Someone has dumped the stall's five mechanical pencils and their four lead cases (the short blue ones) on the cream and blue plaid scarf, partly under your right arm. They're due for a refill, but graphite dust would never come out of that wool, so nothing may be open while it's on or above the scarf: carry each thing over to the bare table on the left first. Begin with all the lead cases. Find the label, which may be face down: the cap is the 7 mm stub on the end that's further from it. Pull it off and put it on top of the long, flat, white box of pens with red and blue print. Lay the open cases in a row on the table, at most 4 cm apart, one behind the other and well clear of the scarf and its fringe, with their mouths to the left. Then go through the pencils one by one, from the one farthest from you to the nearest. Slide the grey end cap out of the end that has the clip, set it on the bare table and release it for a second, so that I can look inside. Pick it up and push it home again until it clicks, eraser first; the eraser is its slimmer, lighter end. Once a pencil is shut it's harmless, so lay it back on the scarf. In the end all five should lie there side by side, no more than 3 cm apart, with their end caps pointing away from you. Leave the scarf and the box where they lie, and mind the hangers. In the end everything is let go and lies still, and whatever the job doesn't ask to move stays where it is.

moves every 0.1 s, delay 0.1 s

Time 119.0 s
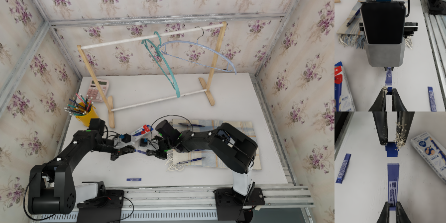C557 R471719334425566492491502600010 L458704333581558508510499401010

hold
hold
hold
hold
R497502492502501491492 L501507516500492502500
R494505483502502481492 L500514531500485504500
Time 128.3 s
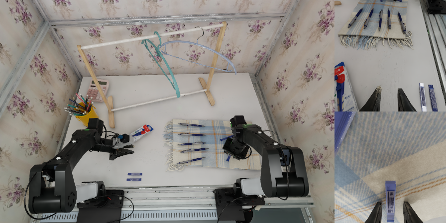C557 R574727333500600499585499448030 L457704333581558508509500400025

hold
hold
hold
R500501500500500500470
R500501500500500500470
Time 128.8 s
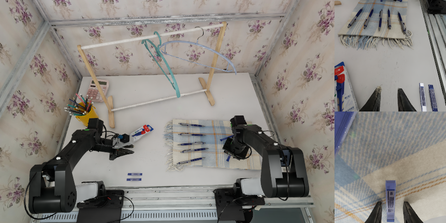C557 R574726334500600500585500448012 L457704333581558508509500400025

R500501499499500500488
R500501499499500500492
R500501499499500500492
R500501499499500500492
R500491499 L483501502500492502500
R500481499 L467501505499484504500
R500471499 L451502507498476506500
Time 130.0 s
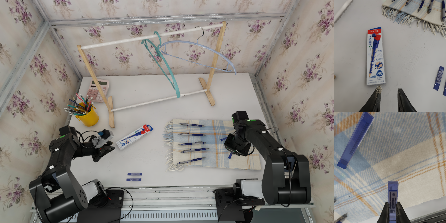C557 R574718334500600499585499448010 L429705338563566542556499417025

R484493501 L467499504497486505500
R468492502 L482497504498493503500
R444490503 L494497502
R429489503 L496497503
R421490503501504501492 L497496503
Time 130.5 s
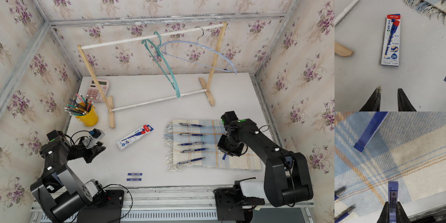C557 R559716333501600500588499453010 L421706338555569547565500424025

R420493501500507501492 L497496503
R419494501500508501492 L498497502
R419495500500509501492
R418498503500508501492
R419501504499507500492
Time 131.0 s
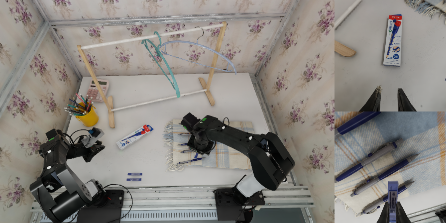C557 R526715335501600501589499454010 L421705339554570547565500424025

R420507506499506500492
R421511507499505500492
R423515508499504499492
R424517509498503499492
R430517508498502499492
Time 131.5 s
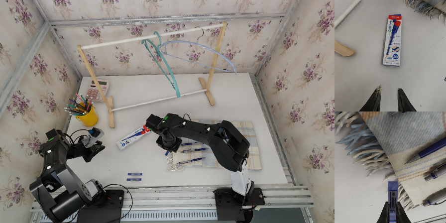C557 R491719340500600502588501452010 L421705339554570547565500424025

R438517506498501498492
R462518500497501497492
R481521495497501496492
R499521491497501495492
R502519492497501497492
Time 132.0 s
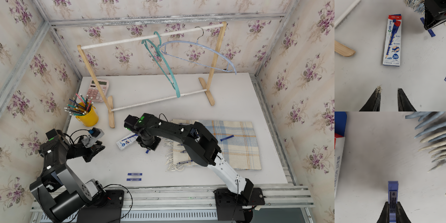C557 R474726344500600501587501451010 L421705339554570547565500424025

R500514494
R499512494
R498510494
R498509494
R499509494
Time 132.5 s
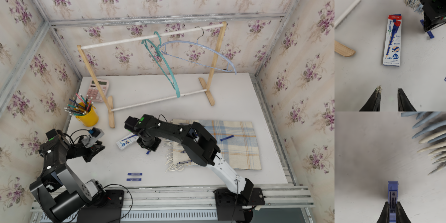C557 R474727344500600501586500450010 L421705339554570547565500424025

R499509494
R499509494
R499507495
R500504496
hold
hold
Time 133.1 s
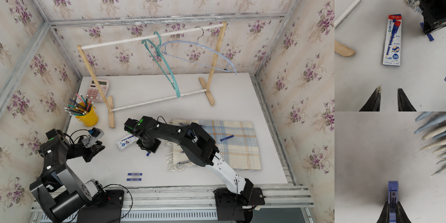C557 R474729343502600500587499450010 L421705339554570547565500424025

R500500499500500500514
R500500499500500500514
R500500499500500500511
R496500501
R496500501
R496500501
R496485502500496502500
R496469502500493502500
R496469504501470502500
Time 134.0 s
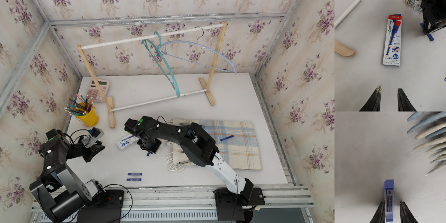C557 R475728342503600499587497451022 L421705339554570547565500424025

R500474505501449502500
R505483504500431500500
R506485506500422500500
R506484508500418501505
R504484509500415502505
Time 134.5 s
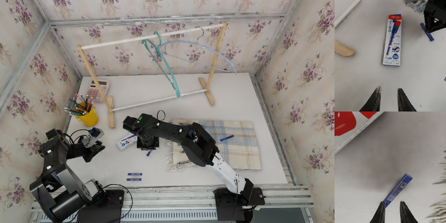C557 R474725342503600499598498522024 L421705339554570547565500424025

R504484510500414503500
R504484511500414503500
R503483510500414504500
R503483510500414504500
R503483510500413504500
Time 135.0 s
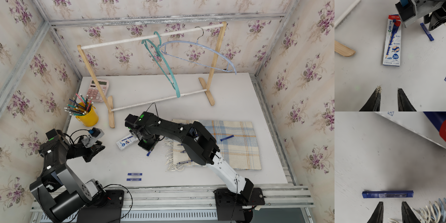C557 R476725345503600498534501594026 L421705339554570547565500424025

R502483509500413504500
R502482509499413504505
R501482509499414504505
R501482509499424504500
R501485507499433503500
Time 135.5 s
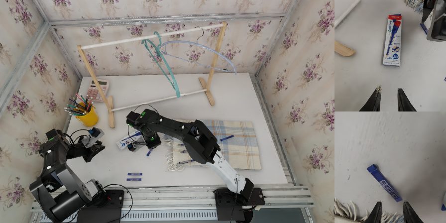C557 R477723347503600498439503579031 L421705339554570547565500424025

R502488504499454502500
R501489503499472502500
R501490503499485502500
R501490503499492502500
R501489503499496502500
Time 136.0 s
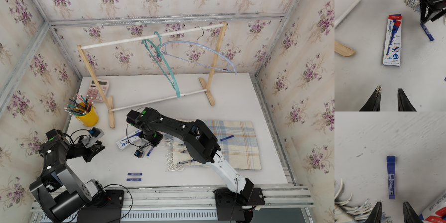C557 R477723348503600499414503551031 L421705339554570547565500424025

R501490503499498502500
R501490502
R500492501
R499493499
R498493499
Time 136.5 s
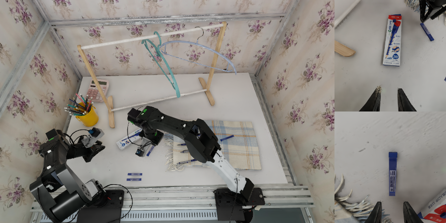C557 R478722349502600497413503549031 L421705339554570547565500424025

R499494500
R499495500
R499496500
R499496500
R499496500
R500497500
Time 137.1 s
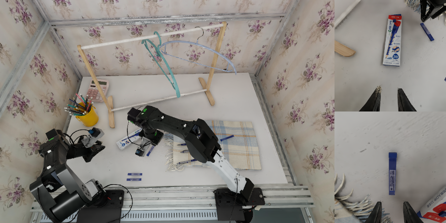C557 R478721349501600497413503549031 L421705339554570547565500424025

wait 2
R501503500
R501503500
R501503500
R501503500
R501503500
R500503500
R500502500
hold
R501505500
R502507500
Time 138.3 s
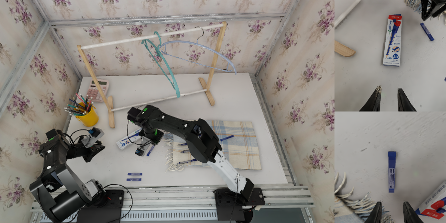C557 R478720349501600498413502549031 L421705339554570547565500424025

R502509500
R501508500502500500500
R500506501
R500505502
R499503504503501501500
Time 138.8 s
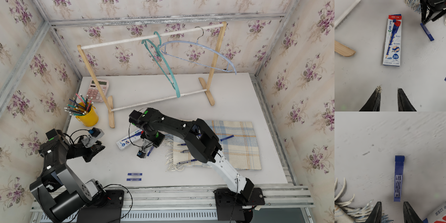C557 R480725347503600496413505549031 L421705339554570547565500424025

R498502505503501502500
R498502505503500501500
R498503504503500501500
R498504504503500501500
R499505504
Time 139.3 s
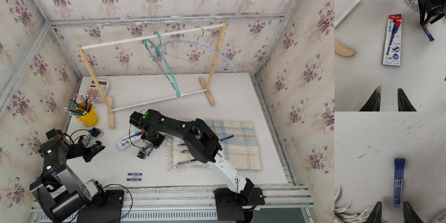C557 R480728347502600497413504550031 L421705339554570547565500424025

R499505504
R499505504
R500507503
R500508503
R500509503
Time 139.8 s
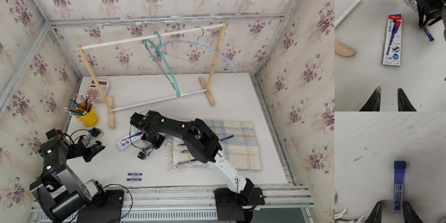C557 R480729348501600497414503550031 L421705339554570547565500424025

R500511503
R500500500500500500500
hold
hold
hold
R500500500500500500469
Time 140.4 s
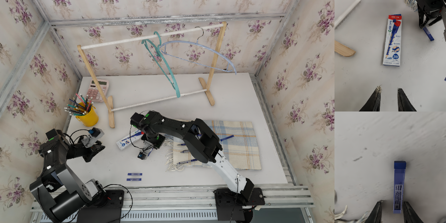C557 R480729348501600498414502550031 L421705339554570547565500424025

R500500500500500500469
R500500500500500500489
R500500500500500500492
R500500500500500500492
R500500500500500500492
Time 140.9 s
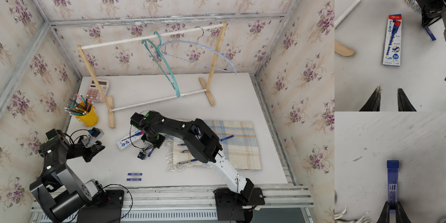C557 R480729348501600497414502550010 L421705339554570547565500424025

R499491499
R499480497
R498471496
R496464496
R497470495
R498478495
R500487494
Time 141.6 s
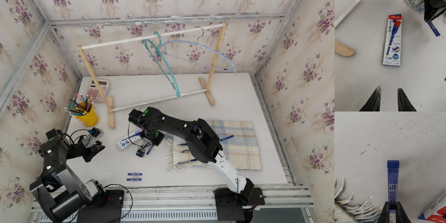C557 R479722348501600497414502551010 L421705339554570547565500424025

R499491495
R496492492495507504492
R493492489490514509492
R489492484482526517492
R487494481476535523492
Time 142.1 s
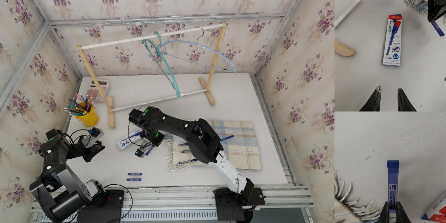C557 R479721344497599490419503559010 L421705339554570547565500424025

R484495483475541530492
R477494485476544535492
R469491485481545540492
R462487490485545545492
R459483496491540543492
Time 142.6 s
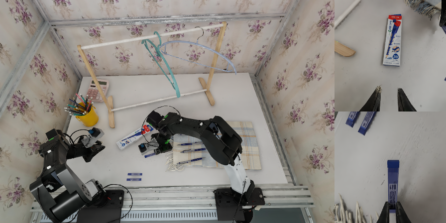C557 R482724333458588476462507592010 L421705339554570547565500424025

R457478504496534541492
R459475510500523533492 L515500498501507499500
R465473512502513525492 L530499495502514497500
R471474513503506518492 L549499492504523495500
R480479509503502513492 L561498488504528492500
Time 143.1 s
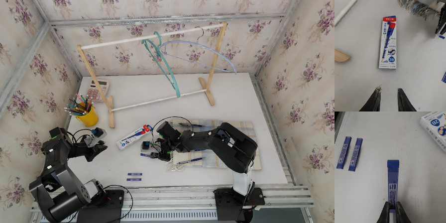C557 R474723333430571491491504599010 L427704339560569540556500417025

R487485504503500509492 L568499485504531490500
R489487503503499507492 L569498485504532489500
R492490502503499506492 L560498487503528490500
R494492501502499504492 L552498489502523490500
R496495500502499503492 L534500494501513492500
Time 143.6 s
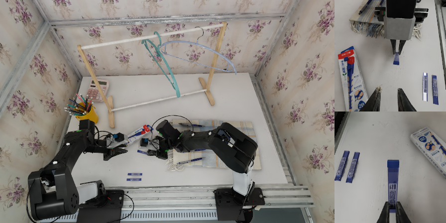C557 R471720334426567492492502600010 L453704333578562512514501401025

R499499499 L520501498500505494500
L511503500499500496500
R501502499 L509505499498499497500
R501502500 L510506497498499497500
L509506497498499497500
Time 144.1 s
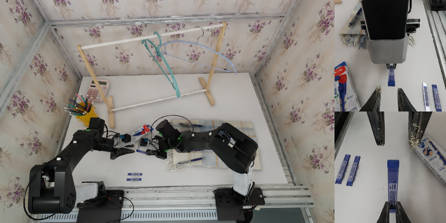C557 R471719334425565492491501600010 L458705334580559509509502400025

L507505497498499497500
L504502497
L503501496
L503501495
L503502495498500498500
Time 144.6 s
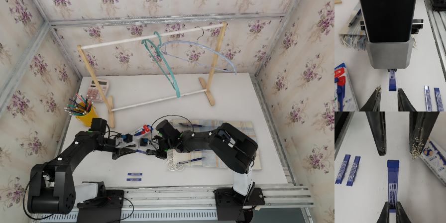C557 R471719334425565492491501600010 L459706334580559509510502401025

L503502494
L502501495
L502500497
hold
hold
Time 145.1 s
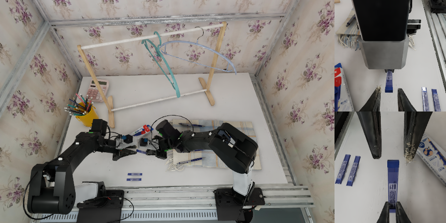C557 R471719334425565492491501600010 L460706333581558508510500401025

hold
hold
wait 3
L500502500
L501503501
L502505501
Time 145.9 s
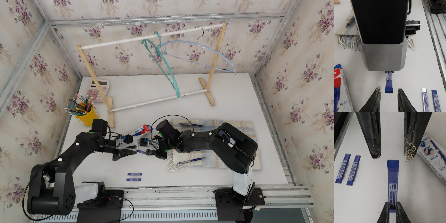C557 R471719334425566492491501600010 L460706333581558508510500400025

L502506502
L501505502
L500503502
L500503502
L500503501
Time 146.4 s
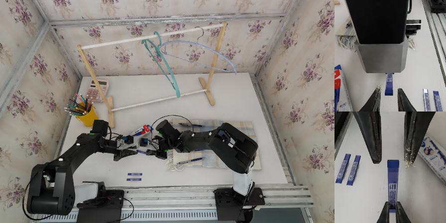C557 R471719334425566492491501600010 L461707333581557509510501400025

L500503501498500501495
L499503500498500500495
L499502500499500500493
L499500501500500500493
L500499501501500500493
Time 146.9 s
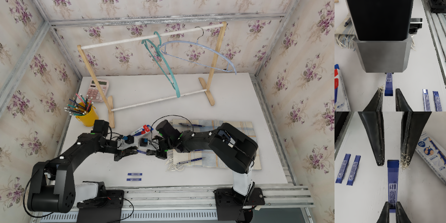C557 R471719334425566492491501600010 L461708333581558508510499400016

L500499501501500500494
L500499501501500500495
L499500501500500500495
L500500501500500500495
L500499500500500500495
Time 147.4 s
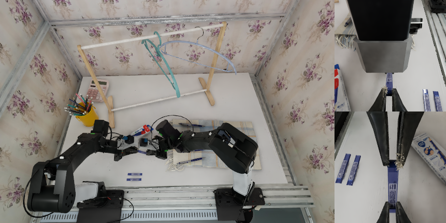C557 R471719334425566492491501600010 L461708333581558508510500400010

L500499500500500500495
L498497500500500500506
L496494500
L494491499
L492490499
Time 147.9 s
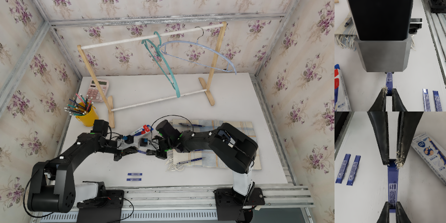C557 R471719334425565492491501600010 L460707333582557508510500400010

L494492498
L497494498
L499496499
L499496501
L499495502
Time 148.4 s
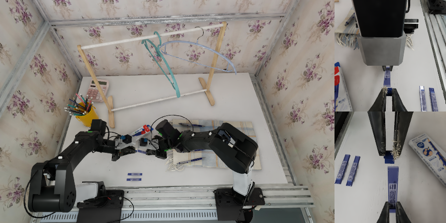C557 R471719334425566493491501600010 L459706332581558507510498400010

L499495502
L499496502
L500497501
hold
hold
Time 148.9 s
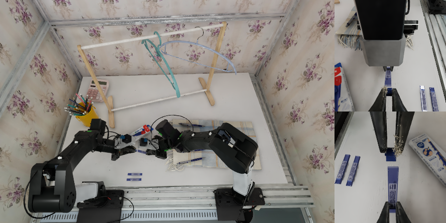C557 R471719334425566493491501600010 L459705333581558507509499400010

hold
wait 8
R498503493501501490492 L497507514500492503500
R495506487501502481492 L494513528500483505500
R490507479502503468492 L490523546499473508500
R488507476503505460492 L487533557496465510500
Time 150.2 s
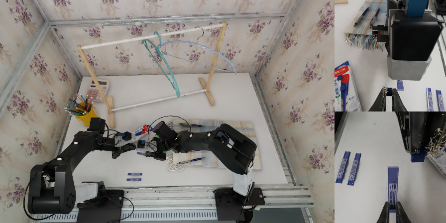C557 R467720331434575493490501600010 L458706339579559516520500402010

R495513474503507452492 L485537564495461511500
R506520473502509447492 L483537569495458511500
R500500500500500500492 L500500500500500500500
R500500500500500500492 L500500500500500500500
R486487502502499504492 L499501503
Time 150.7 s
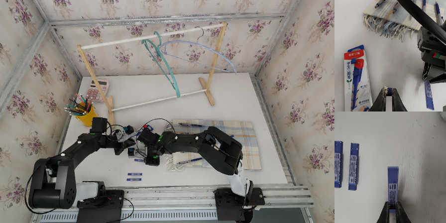C557 R467725328455589494494503600010 L456712345572565525536496407010

R490492500502499503492 L498501504
R493494499 L499501503
R493494500 L500501503
R496493488502500498492 L497506516501495502500
R498493477503501493492 L495511530501490504500
R498493469503502483492 L491518545501485506500
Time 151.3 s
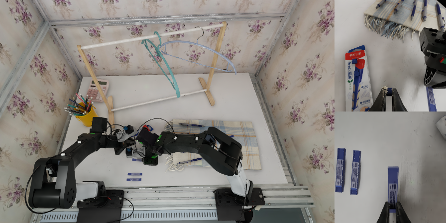C557 R466725325456590495493502600010 L456713348571565527539496408010

R498491469504504475492 L489522554501481509500
R495494484504506468492 L490522544502484508500
R502504495503508461492 L492520532503488506500
R514515502501508464492 L493517520503492504500
R526520501500507469492 L495517512503495504500
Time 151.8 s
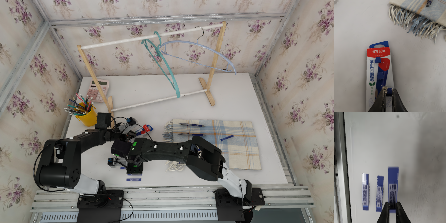C557 R453723318480598501495498600010 L454720360563569536552497414010

R534517497499504477492 L496514507502497503500
R526510496500502485492 L496511503501498503500
R516503497500501492492 L496511500500498503500
R510500497500501495492 L496511499499498503500
R508500498500501496492 L496511498499498503500
